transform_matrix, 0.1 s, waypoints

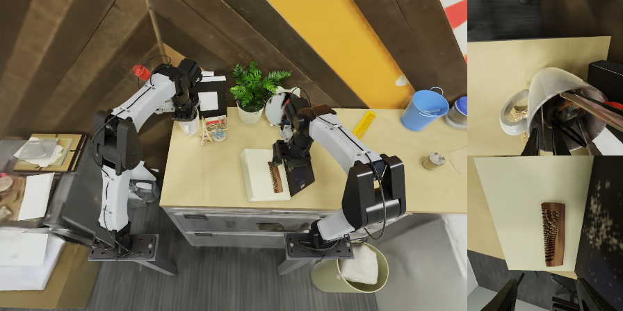R 239 -202 118, -4 25 -97, 7 -97 -25, 58. L 436 129 117, 20 4 -98, 98 -6 20, 15. Camera -158 -46 875, 49 0 -87, -1 -100 -1
right matrix: 0.997 0.071 -0.039 0.239 0.079 -0.966 0.246 -0.202 -0.020 -0.249 -0.968 0.118; gripper: 0.058
left matrix: 0.052 0.979 0.198 0.436 0.997 -0.061 0.037 0.129 0.048 0.195 -0.980 0.117; gripper: 0.015

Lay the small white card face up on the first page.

right matrix: 0.998 0.068 -0.012 0.240 0.069 -0.969 0.235 -0.206 0.005 -0.235 -0.972 0.122
left matrix: 0.046 0.979 0.197 0.437 0.998 -0.055 0.043 0.129 0.053 0.195 -0.979 0.111; gripper: 0.014
